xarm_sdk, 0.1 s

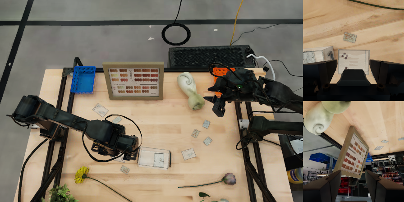R 109 -225 251, 32 67 -67, -90 43 0, 36. L -113 142 122, -14 -7 -99, 22 97 -10, 61. Camera -275 -10 1047, 40 2 -91, 1 -100 -1
right.set_servo_cartesian([108.7, -224.5, 250.6, 179.9, 47.9, -115.3])
right.set_gripper_position(387)
left.set_servo_cartesian([-112.9, 142.3, 122.1, -174.4, -7.0, 166.8])
left.set_gripper_position(646)

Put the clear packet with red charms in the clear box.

right.set_servo_cartesian([108.8, -224.6, 250.5, 179.9, 47.9, -115.4])
right.set_gripper_position(385)
left.set_servo_cartesian([-113.8, 127.6, 122.3, -173.7, -6.3, 167.5])
left.set_gripper_position(221)
